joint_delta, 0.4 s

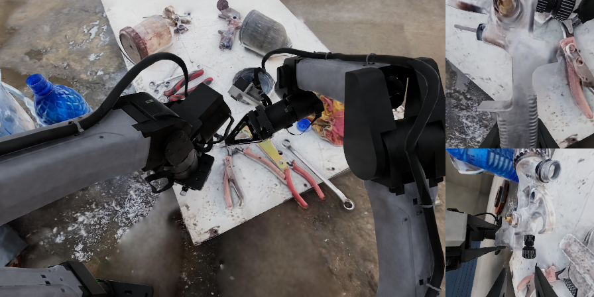R joints 18 143 105 -78 -72 -47, 332 30 65, -43 86 -28, 43 -7 -90, 27. L joints -35 89 56 -51 -10 -18, 248 113 68, 20 7 -98, -27 -96 -12, 35. Camera 54 -7 562, 46 10 -88, 11 -99 -5

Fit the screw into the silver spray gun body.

R456311327575597494501 L527513505510487500465
